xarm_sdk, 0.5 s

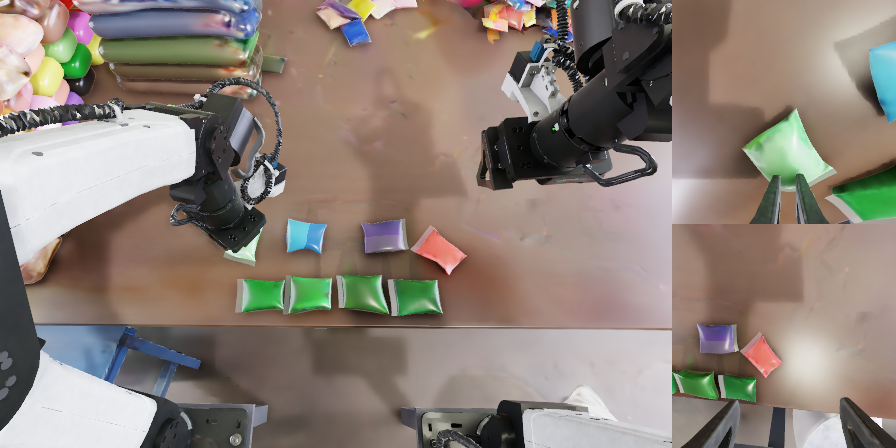R 303 -214 184, 21 5 -98, 13 -99 -2, 71. L 274 158 33, -3 1 -100, -60 -80 1, 11. Camera 55 1 565, 42 0 -91, 2 -100 0
right.set_servo_cartesian([303.5, -214.4, 184.3, -178.7, -12.6, 6.9])
right.set_gripper_position(640)
left.set_servo_cartesian([273.6, 157.7, 32.7, 179.4, 2.0, -36.6])
left.set_gripper_position(104)

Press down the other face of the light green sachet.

right.set_servo_cartesian([303.3, -214.5, 184.3, -178.8, -12.6, 7.0])
right.set_gripper_position(643)
left.set_servo_cartesian([271.4, 157.0, 28.1, 178.9, 1.7, -36.6])
left.set_gripper_position(96)
